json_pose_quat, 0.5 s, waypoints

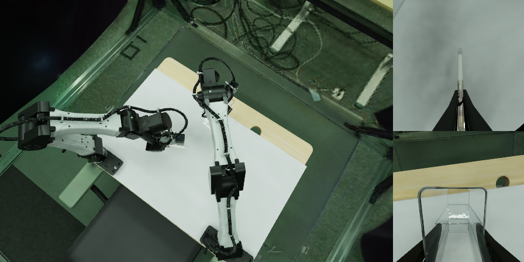R 407 5 110, 29 -6 -95, -13 -99 2, 60. L 187 97 63, 15 -37 -92, -88 -47 4, 9. Camera 63 -130 996, 24 17 -96, 57 -82 0
{"right": {"position": [0.407, 0.005, 0.110], "rotation": [0.019, 0.987, -0.062, 0.150], "gripper": 0.060}, "left": {"position": [0.187, 0.097, 0.063], "rotation": [0.123, 0.841, -0.502, 0.163], "gripper": 0.009}}

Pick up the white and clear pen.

{"right": {"gripper": 0.049}, "left": {"position": [0.203, 0.083, 0.092], "rotation": [0.132, 0.829, -0.500, 0.213], "gripper": 0.003}}
